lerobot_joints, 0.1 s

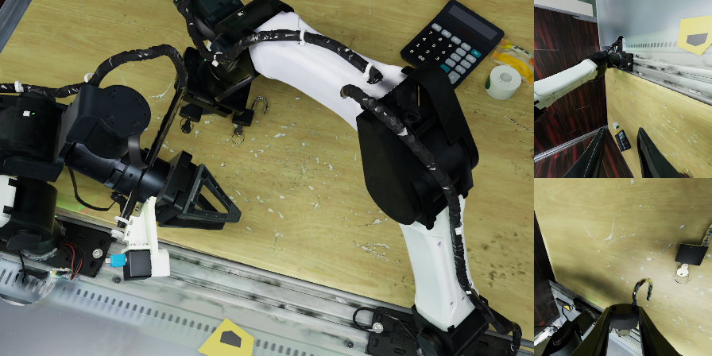R joints 56 118 100 -48 -15 55, 234 127 112, 0 46 -89, 9 -89 -46, 32. L joints -73 45 33 -19 17 100, 42 18 189, -3 -87 -50, 0 50 -87, 36. Camera -207 -111 854, 42 12 -90, 27 -96 0
{"right_j1.pos": 56.1, "right_j2.pos": 117.9, "right_j3.pos": 99.5, "right_j4.pos": -47.7, "right_j5.pos": -14.5, "right_j6.pos": 54.8, "right_grip.pos": 36, "left_j1.pos": -72.8, "left_j2.pos": 44.6, "left_j3.pos": 32.6, "left_j4.pos": -18.7, "left_j5.pos": 16.7, "left_j6.pos": 99.5, "left_grip.pos": 40}

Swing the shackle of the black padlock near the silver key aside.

{"right_j1.pos": 60.0, "right_j2.pos": 136.4, "right_j3.pos": 120.7, "right_j4.pos": -59.2, "right_j5.pos": -2.1, "right_j6.pos": 61.1, "right_grip.pos": 0, "left_j1.pos": -73.2, "left_j2.pos": 44.0, "left_j3.pos": 32.5, "left_j4.pos": -16.9, "left_j5.pos": 15.0, "left_j6.pos": 100.6, "left_grip.pos": 40}
